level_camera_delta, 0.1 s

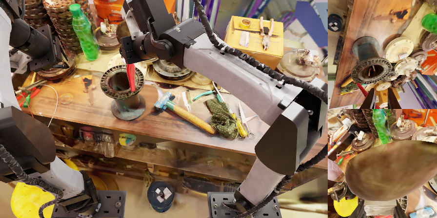R -98 404 465, -55 60 58, 81 22 54, 37. L -266 405 417, 20 91 38, -28 -31 91, 18. Camera 686, 0 84 55, 100 -1 0

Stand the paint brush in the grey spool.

R483462511517497507463 L500500500500500500501
